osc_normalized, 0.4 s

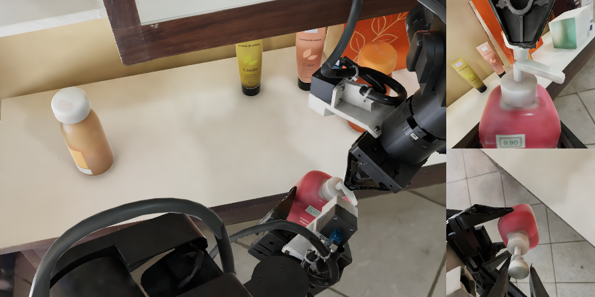R 204 -158 176, 19 36 -91, 61 -77 -18, 20. L 214 -113 94, 78 -60 -17, -61 -68 -40, 68. Camera -114 33 759, 56 -7 -82, -22 -97 -7

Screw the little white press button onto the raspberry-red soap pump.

[0.007, 0.012, -0.026, 0.000, 0.000, 0.000, 1.00, -0.002, 0.002, -0.003, 0.000, 0.000, 0.000, 0.39]
